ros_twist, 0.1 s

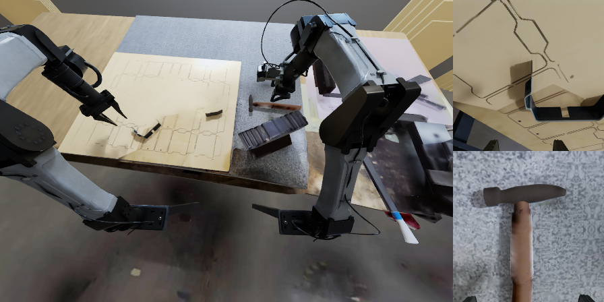R 503 -199 98, 13 27 -96, 99 -9 11, 73. L 347 406 110, -18 -22 -96, 77 -64 0, 41. Camera 77 -17 539, 33 2 -94, 3 -100 -1

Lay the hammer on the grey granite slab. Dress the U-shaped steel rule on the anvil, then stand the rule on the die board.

right_twist: {linear: {x: 0.000, y: 0.000, z: 0.000}, angular: {x: 0.00, y: 0.00, z: 0.00}}
right_gripper: {position: 0.074}
left_twist: {linear: {x: 0.000, y: 0.000, z: 0.000}, angular: {x: 0.00, y: 0.00, z: 0.00}}
left_gripper: {position: 0.041}
